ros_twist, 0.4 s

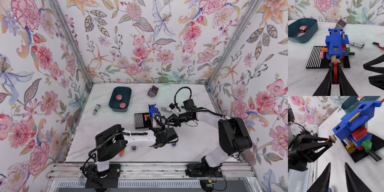R 272 -95 117, -3 88 -48, 79 -27 -55, 33. L 260 -12 119, 86 7 -51, 9 -100 3, 18. Camera -124 71 882, 63 -1 -77, 0 -100 1

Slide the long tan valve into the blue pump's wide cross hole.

right_twist: {linear: {x: 0.000, y: 0.000, z: -0.001}, angular: {x: 0.00, y: 0.00, z: 0.00}}
right_gripper: {position: 0.033}
left_twist: {linear: {x: 0.019, y: 0.002, z: 0.000}, angular: {x: 0.00, y: 0.00, z: 0.00}}
left_gripper: {position: 0.015}
